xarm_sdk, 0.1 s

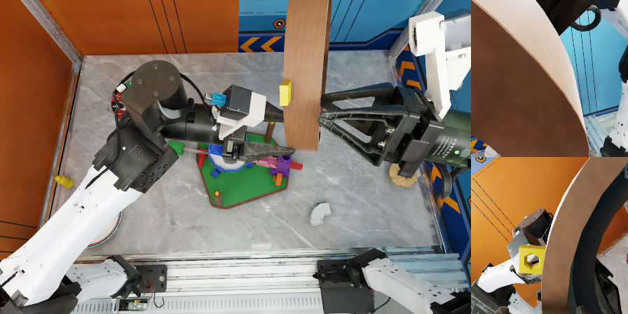R 191 -92 565, 31 95 -6, 79 -29 -54, 41. L 205 -61 475, -17 -99 1, -97 16 -19, 42. Camera 33 21 837, 36 -1 -93, -3 -100 0
right.set_servo_cartesian([190.7, -91.9, 564.9, -95.9, -57.2, -13.2])
right.set_gripper_position(381)
left.set_servo_cartesian([205.4, -60.7, 474.7, -86.7, -79.0, 167.1])
left.set_gripper_position(390)

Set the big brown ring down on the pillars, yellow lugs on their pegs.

right.set_servo_cartesian([202.7, -82.6, 567.6, -94.2, -57.7, -17.1])
right.set_gripper_position(376)
left.set_gripper_position(0)
